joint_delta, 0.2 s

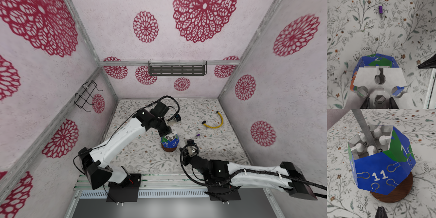R joints 77 52 22 -3 34 39, 151 -53 140, 70 55 -45, 48 -83 -28, 0. L joints -42 88 88 -62 18 24, 233 21 243, 14 -52 -84, -95 -31 3, 22. Camera -56 59 799, 64 0 -77, 0 -100 0

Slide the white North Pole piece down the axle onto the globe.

L495509482522482498478
